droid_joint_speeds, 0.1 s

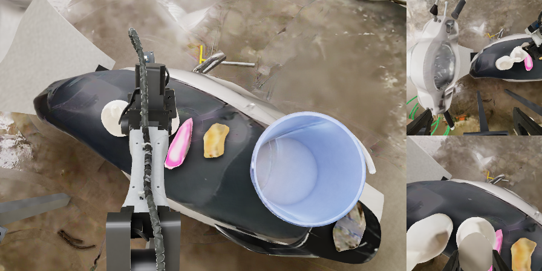R joints 27 127 83 -22 2 -7, 448 -15 990, 38 14 -91, 53 -84 9, 38. L joints 12 77 99 -84 6 12, 275 271 1321, 48 -1 -87, -3 -100 -1, 93. Camera 280 -104 1853, 16 -6 -99, 44 -89 13

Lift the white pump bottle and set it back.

[-0.04, -0.25, 0.02, -0.21, 0.12, 0.14, 1.00, 0.00, 0.00, 0.00, 0.00, 0.00, 0.00, 0.00]
